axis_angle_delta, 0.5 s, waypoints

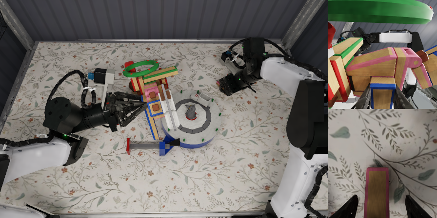R 487 -267 28, 35 16 -92, 46 -89 2, 69. L 287 46 236, 22 -97 13, -84 -12 53, 31. Camera 3 4 709, 49 -2 -87, -1 -100 2

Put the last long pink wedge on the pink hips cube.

right position: -0.5 0.4 -0.9; rotation: 0.27 0.96 0.08 1.9; gripper: 6.8
left position: 0.0 0.0 0.0; gripper: 0.0
